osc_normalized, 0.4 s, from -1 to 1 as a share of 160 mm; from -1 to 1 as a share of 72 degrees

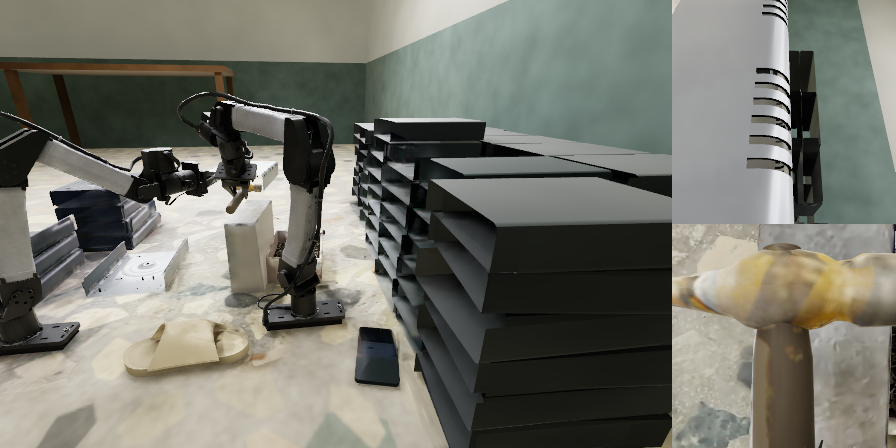R 241 -153 261, 46 -1 -89, -12 -99 -5, 24. L 392 -55 289, 82 -58 -2, 2 0 100, 3. Camera -682 -289 514, 92 -14 -36, -15 -99 0

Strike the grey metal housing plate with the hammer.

[-0.005, -0.006, -0.069, -0.007, 0.003, -0.006, 1.00, -0.003, 0.093, 0.048, 0.001, 0.000, 0.034, 1.00]
